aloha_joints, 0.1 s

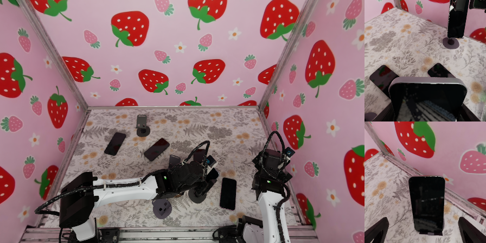R joints -16 49 32 -22 25 24, 243 -452 181, 56 -61 -56, -77 -63 -9, 95. L joints -71 103 72 -5 -11 -8, 201 -166 178, 44 -69 -58, -84 -55 2, 71. Camera -120 -61 917, 64 0 -77, -1 -100 -1
[-1.240, 1.803, 1.263, -0.088, -0.188, -0.148, 0.74, -0.278, 0.855, 0.567, -0.376, 0.442, 0.426, 1.00]

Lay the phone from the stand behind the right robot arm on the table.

[-1.204, 1.695, 1.299, -0.310, -0.145, -0.176, 0.31, -0.335, 1.115, 0.684, -0.368, 0.443, 0.417, 1.00]
